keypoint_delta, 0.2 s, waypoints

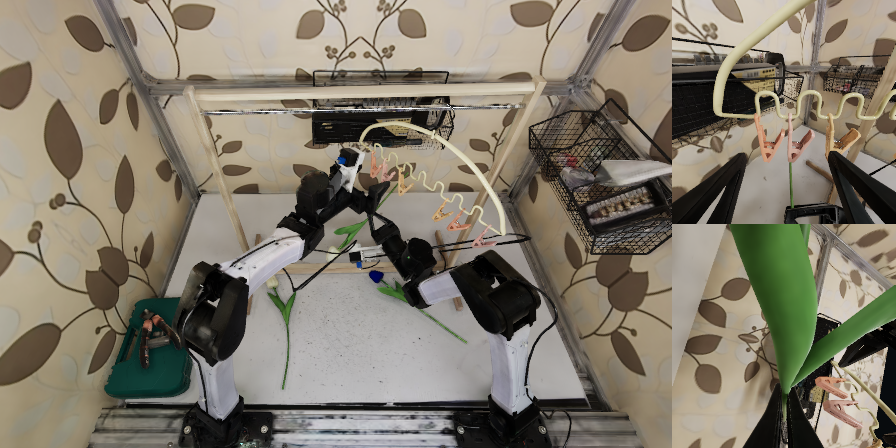R 90 690 598, -49 -20 85, -24 -91 -35, 4. L 79 558 605, 74 1 68, 68 -5 -73, 89. Camera 892, -1 77 64, 100 1 0

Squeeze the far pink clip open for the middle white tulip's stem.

R505488503495477493497486493 L500500500503500497497500503
